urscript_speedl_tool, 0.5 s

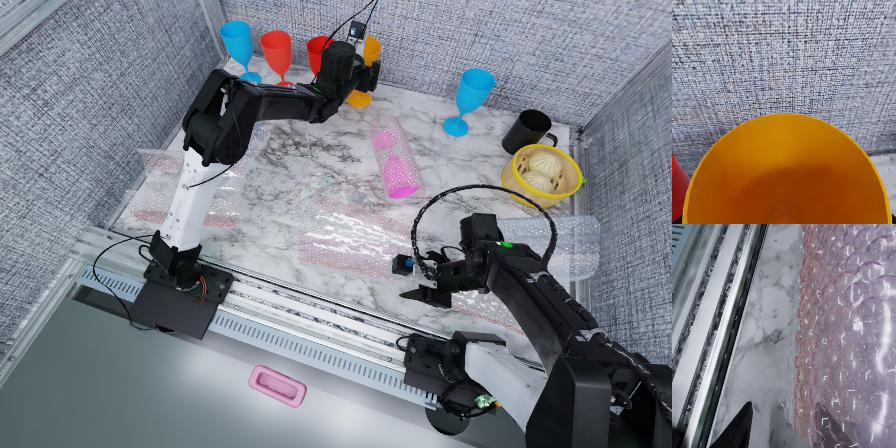R 150 661 174, -61 79 8, 14 0 99, 45. L 70 545 741, 41 18 89, 91 1 -42, 80. Camera 710, 0 90 44, 100 0 0

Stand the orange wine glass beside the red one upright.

speedl(in_tool([-0.033, -0.002, -0.069, 0.00, 0.00, 0.00]), a=5) # right
rq_move(116) # right
speedl(in_tool([-0.046, 0.000, 0.009, -0.01, -0.05, 0.01]), a=5) # left
rq_move(73) # left
